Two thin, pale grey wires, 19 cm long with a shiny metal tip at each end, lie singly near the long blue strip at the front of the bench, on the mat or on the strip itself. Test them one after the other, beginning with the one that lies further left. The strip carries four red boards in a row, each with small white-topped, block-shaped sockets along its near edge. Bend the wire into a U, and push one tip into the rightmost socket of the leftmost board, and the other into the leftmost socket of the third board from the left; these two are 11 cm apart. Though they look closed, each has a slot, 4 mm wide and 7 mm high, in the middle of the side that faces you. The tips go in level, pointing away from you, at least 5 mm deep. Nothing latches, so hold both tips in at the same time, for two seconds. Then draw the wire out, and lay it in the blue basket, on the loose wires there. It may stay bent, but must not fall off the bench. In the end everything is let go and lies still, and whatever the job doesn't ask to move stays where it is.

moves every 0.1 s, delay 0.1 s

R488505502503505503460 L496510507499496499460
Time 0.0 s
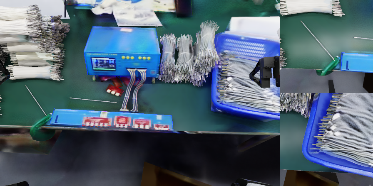C560 R589605323497588548600500505094 L414605318499589546600500502095

R476509505505511506460 L492521513497492499460
R456515508510520510460 L486539524494486498460
R446514513516529513473 L480551532493481497464
R442515517520536516482 L476556538493477497473
R445512523522543518495 L475556540494475498490
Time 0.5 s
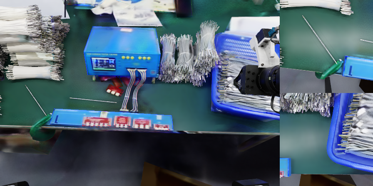C560 R571614322495586551600508497031 L411618325497592538599498513025

R448511527523547520500 L474553541495473498500
R449510529524548521500 L473553541496473499500
R449512529525549521500 L473554539495473499500
R449514527525548521500 L473556537495473499500
R454511524524545520500 L473557535495474499500
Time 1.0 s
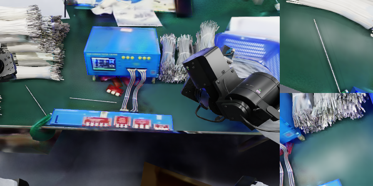C560 R541625327506574567585531457029 L402644341490597524590498543020

R461507521523541519500 L473556535496475499500
R474496518521534516500 L476547531499480500500
R481489515519526514500 L479542527500484501500
R494487510514518509500 L484530518501488501500
R501488507510512504500 L487522515501491501500
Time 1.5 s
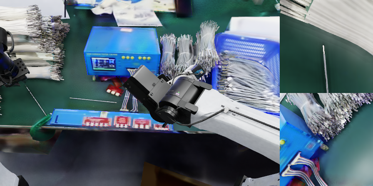C560 R527631331519565573559552438029 L396666351488598515579500562020

R505490505507507501500 L490510509501494501500
R505491503505505499500 L491503505501495502500
R504493503504503498500 L493500502500497502500
R504493502504503498500 L494500500499497502500
R503494502503502497500 L494500499499497501500
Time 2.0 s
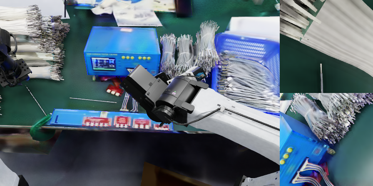C560 R528630332522562575554557438029 L394669354487598517577499564020

R502496501501501498500 L495500499498498501500
L496501498
L497502497
L499503496
L500502496
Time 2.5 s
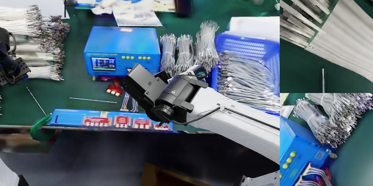C560 R528628332523561576554557438029 L393669354486598516576500566020

L500501498
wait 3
L501504499
L502509498
L502516496500499500500
L503521494
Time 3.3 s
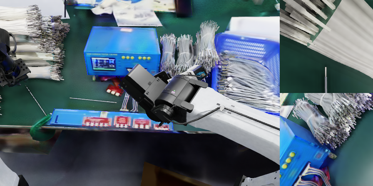C560 R528628332524561576555556438029 L393669353486598515575501566020

L503522494
L503519498
L502517499
L502516500
L503513499
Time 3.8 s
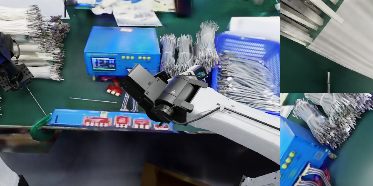C560 R528628332524561576555556438029 L393675352486598515575501567020

L503513498
L503513498
L503513497
L503513497
L503510497
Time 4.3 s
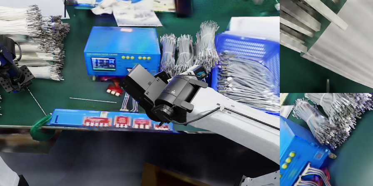C560 R528628332524561576555556438029 L393678353486598515575500567020

L503509497
L503507497
L503507497
L503507497
L503507497
L503507497
L503507497
L502507496
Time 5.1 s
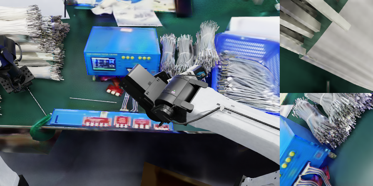C560 R528629332523561576555556438029 L393678353486598516574500567020

L502507496
L502507496
L502507496
L502507496
L502507496499500499480
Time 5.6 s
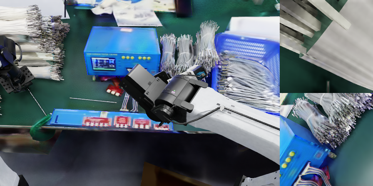C560 R528629332523561576555556438029 L393678353485598516574500567020

L502507496499500499480
L504507498499501498494
L505507498
L505507498
L505507498
L505497498
L505488498499501497498
L517470494497496495498
L528452492495491494498
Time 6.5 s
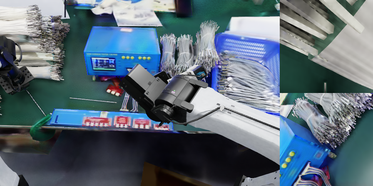C560 R528629332523561576555556438029 L393678351484598514573502568002

L548448488492483492498
L564450485491477490498
L573460475487471488498
L574466469485467487498
R491501501 L572470467484464487498
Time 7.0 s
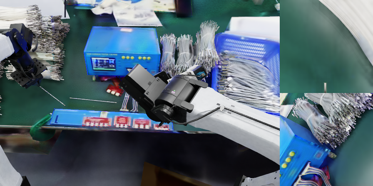C560 R528629332523561576555556438029 L415665349493600501557504582002

R482502502 L573475466482463487498
R468503504 L574479465480463487498
R460506503 L575480466480463487498
R456506503 L575478466479463487498
R458506503501502498500 L575475467480463487498
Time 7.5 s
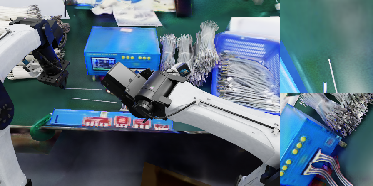C560 R513630335520562576555557439029 L443660342509598484522513597002

R461505503501503497500 L568476470481465488498
R463504503501503497500 L562477472482468488498
R475506506501503496500 L548480477484474491498
R487508507501503495500 L537481482487479492498
R502508507501503495500 L523483486490486494498
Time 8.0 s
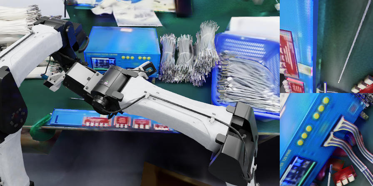C560 R496632337519562576554558439029 L463657336526594476494526596002

R507506507501503495500 L513485489493491496498
R509503505502502496500 L508486491495495497498
R508502503502502496500 L506487491496497497498
R508502503502502496500 L505487492496499497498
R508502502501502496500 L505487492496499497498
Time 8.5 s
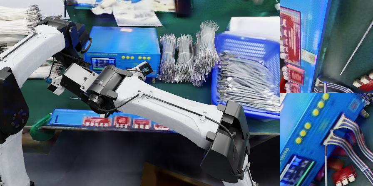C560 R495634338520562576554557439029 L467656335530592475486530594002

R508502502501502496500 L504488493497500498498
R508502502501502496500 L503491494
R507502501501501496500 L501495495
R505503501501501497500 L501497497
R504504500 L500498500
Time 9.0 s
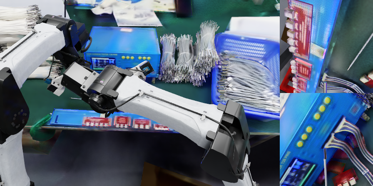C560 R496634339522561576554558439029 L468653333532590472486534593002

R502503499 L500498501
R501502499 L500498501
hold
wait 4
R502499503500499500500
R504499507
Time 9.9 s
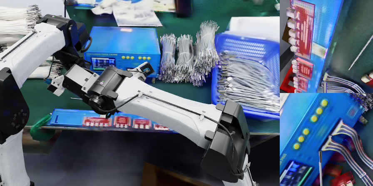C560 R497635339523560576555556439029 L468653333532590472486534593002

R505499510500499499500
R504497512
R502497511
R501498509501497500500
R499497507501497501500
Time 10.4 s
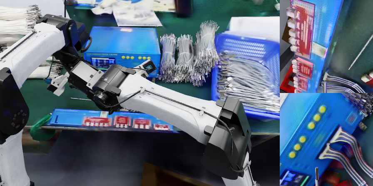C560 R499637343525560576556555438029 L468653333532590472486534593002

R499496506501497501500
R498494507501498502500
R499493507501498502500
R499493505501498503500
R498493503500498502500
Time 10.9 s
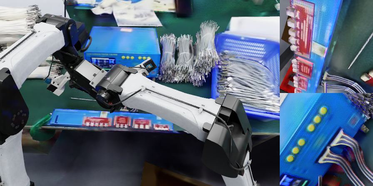C560 R500639345525560576558554439029 L468653333532590472486533593002

R497492501500498502500
R497490500501498503500
R497490500501498503500
R496491500501498503500
R497491500500499503500
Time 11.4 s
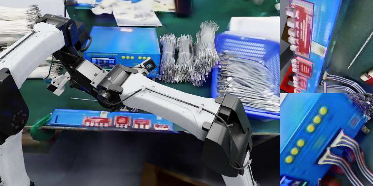C560 R500639345525559577558554439028 L468653333532591473486533593002

R498491499500499503500
R498491499
R499491499
R499493500
R499497500
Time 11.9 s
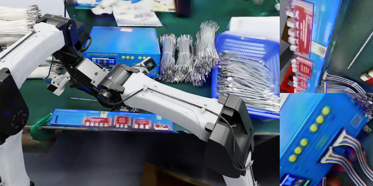C560 R500637345523560577558555440028 L468653333532591473486533593002

hold
hold
hold
R500500501500500500471
R500501501500500500471
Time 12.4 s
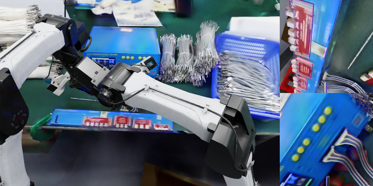C560 R499637345522560577557556440019 L468653333532591473486533593002

R500501500500500500490
hold
hold
hold
R501505496499497500498 L500502497503504500498
R501508491497494500498 L501504494507509499498
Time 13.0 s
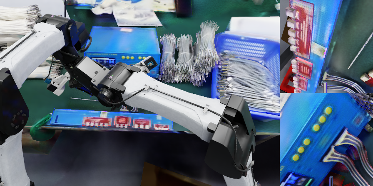C560 R499637345522560577557556440002 L468653333532591472486533593002

R503514483494489501498 L502505490512517498498
R502515478493485502498 L502505489518523497498
R500515475493481503498 L502505490521526497498
R497514475493480504498 L501506491523528497498
R496514475493479504498 L500507493524529498498
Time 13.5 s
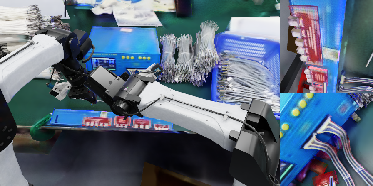C560 R503642338510568573565551444002 L470655325531593478509520598002

R495515475492479504498 L500508494524529498498
R495517475492479503498 L501507495525529498498
R495518474492479503498 L502506495525529498498
R495518473492479503498 L503506496525529498498
R496519472491479503498 L504505496525530498498
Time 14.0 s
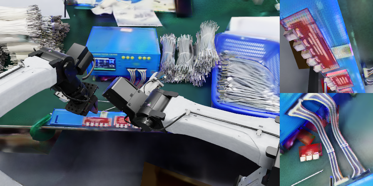C560 R504648326488576564576548457002 L471657316530595494546491588002

R495519472491478503498 L505506496525530498498
R495521472491478503498 L506506496526530497498
R496523472491478503498 L507507496526529497498
R497524472491478504498 L509507497526529496498
R497526472491479504498 L510508497527529496498
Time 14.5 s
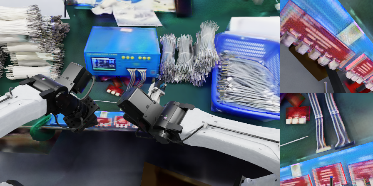C560 R504654316473582550583546470002 L472660309533594505571471564002

R497527472491479504498 L510509497527530496498
R497529471491479504498 L510511497527530496498
R498531471490479504498 L510512497527529496498
R499530473491480503498 L510512498525527496498
R499528476492482503498 L510512499523524497498
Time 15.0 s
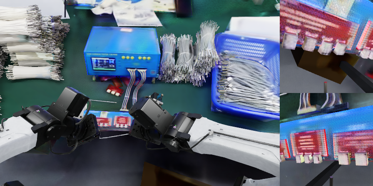C560 R504665305458586529587547487002 L475667300543589516586454521002

R500524481494486502498 L509508503519519497498
R500522484495489502498 L509505505516515497498
R501517489497493501498 L508500508512510497498
R501515493498496500498 L507496509509506497498
R502512496498497499498 L507494510507504497498
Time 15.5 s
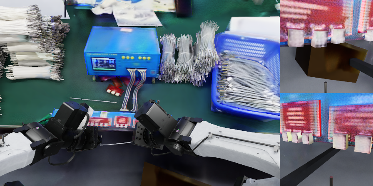C560 R504669300452586520587550495002 L475671298547586520588452501002

R501511497 L506495509506502498498
R501511496 L506495509505501498498
R501511496 L505495509505501498498
R501510496 L506495508504501498498
R500507498 L505496506503501498498
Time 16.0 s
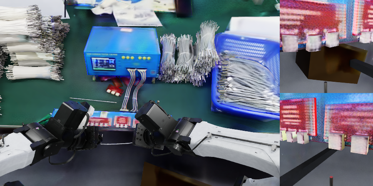C560 R505672300453586519588548496002 L476671299548585522587451497002

R499502499 L503498504
L502499503
hold
hold
hold
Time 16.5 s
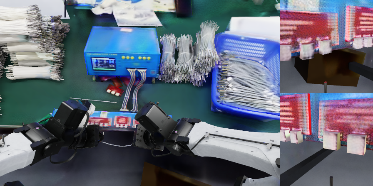C560 R505672300453586518587548496002 L477670300549584524587451496002

hold
hold
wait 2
R501502501 L502501502
R500504503 L503503504
R500504505 L503504507
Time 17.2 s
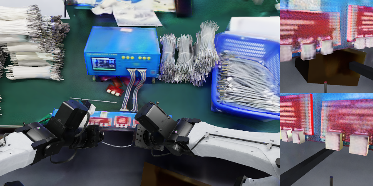C560 R504672300453586518587549496002 L477671300548585523587452496002

R500505508 L504502509
R500503509 L504499510
R498500510 L503497511
R497498510 L502497510
R496496508 L501498508
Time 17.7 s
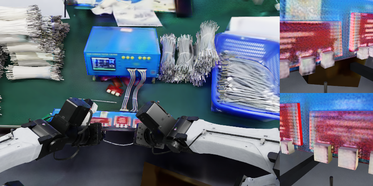C560 R506675302454587517588547495002 L478672303548585523587452496002

R495495507 L500498504
R494494506 L500499502
R494494506 L500499502
R494494506 L500499502
R494494505 L500498502
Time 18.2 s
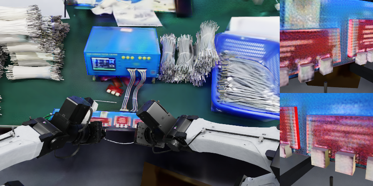C560 R506675302454587517588547495002 L478672304548585523587451496002

R496495504 L500498501
R498497502
hold
hold
hold
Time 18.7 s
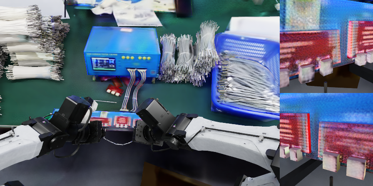C560 R504673304453586518587549496002 L478672304549584523587451496002

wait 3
R501501502 L500500503
R501501503 L499500505
R501501504 L499500505
R501501504 L499502504
R501500504 L500504503
R501500504 L501504503
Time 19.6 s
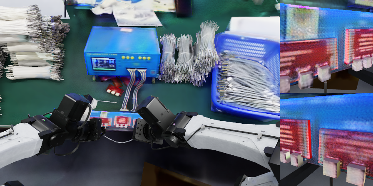C560 R504673305453586518587549496002 L478671306549584524587450496002

R500500504 L501503504
R500501503 L501501505
R500501503 L500501507
R501500504 L500501508
R501500503 L500501506
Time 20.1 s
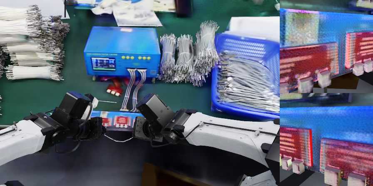C560 R504673307453586518587549496002 L478672307549584523587450496002

L500501504
L500501502
L500501502
L500501502
hold
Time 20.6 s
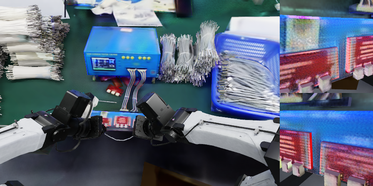C560 R504673308453586518587549496002 L478672308549584523587451496002

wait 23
R499501499 L501501499
R497502499 L503502498
R497502497 L503503495
R496502494 L503503494
R496502492 L502503490
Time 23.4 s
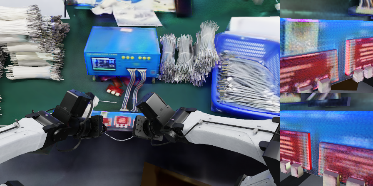C560 R504674308453587518587548496002 L478672309549584524587451495002

R496502489 L501503488
R497502488 L500502486
R498502486 L499502484
R499502483 L499502482
R499501480 L498502482
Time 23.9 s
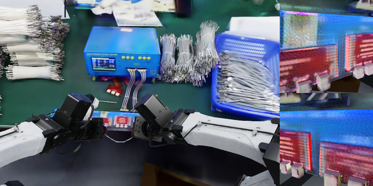C560 R504674307455587520588547495002 L479672307548584525587451495002

R499501480 L498501486
R499501482498498501498 L498501490
R499498489 L498502492
R501498493 L498503492
R502498494 L498503492
